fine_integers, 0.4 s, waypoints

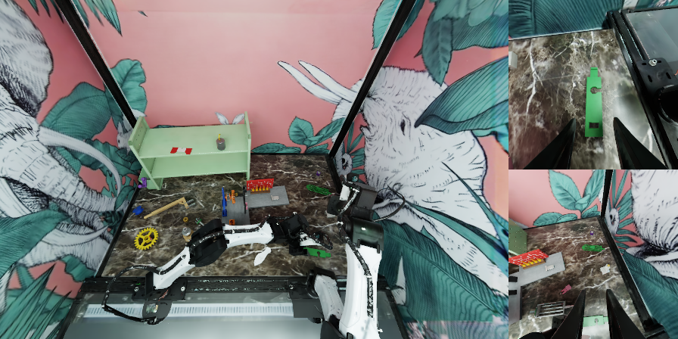R 244 -373 291, 74 -22 -64, -27 -96 1, 25. L 145 -296 46, -13 -69 -72, -99 17 2, 50. Camera -106 -46 891, 63 -2 -77, -1 -100 2
24450,-37308,29138,27052,-3707,12731,2548,14464,-29579,4601,15985,-18777,6301,4955

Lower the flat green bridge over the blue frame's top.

24450,-37308,29138,27052,-3707,12731,2580,14600,-29998,4902,15754,-18677,6408,5006
